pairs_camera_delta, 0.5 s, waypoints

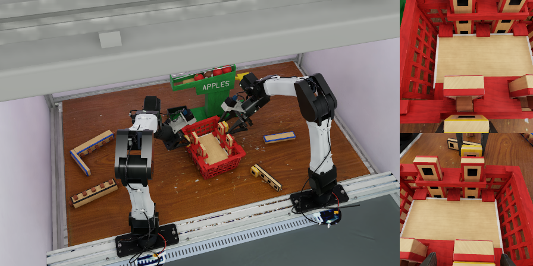R 95 -23 1440, -77 63 11, -45 -66 60, 59. L -55 25 1386, 64 25 73, 43 66 -61, 30. Camera 1164, 1 -67 -74

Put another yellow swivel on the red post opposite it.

R: position x=-6 y=+1 z=+1 rotation rx=+0.4 ry=+0.2 rz=+0.7 grip=+1 | L: position x=-2 y=-1 z=+0 rotation rx=+0.5 ry=-1.0 rz=+0.1 grip=-30
